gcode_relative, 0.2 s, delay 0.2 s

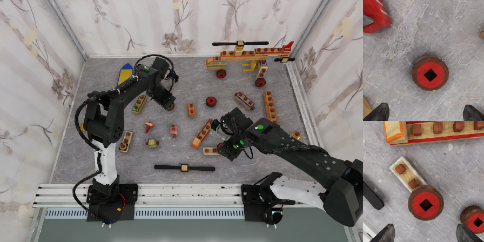R 169 -154 94, 17 20 -96, 77 -64 0, 69. L 404 114 69, 18 -16 -97, -67 -75 0, 78. Camera -127 9 879, 47 2 -88, 1 -100 -2

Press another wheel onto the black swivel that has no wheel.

T1 G91 G1 X0.0 Y0.0 Z0.0 A0.0 B0.0 C0.0 S70.1
T2 G91 G1 X-0.4 Y0.0 Z0.0 A0.1 B0.0 C0.0 S77.4
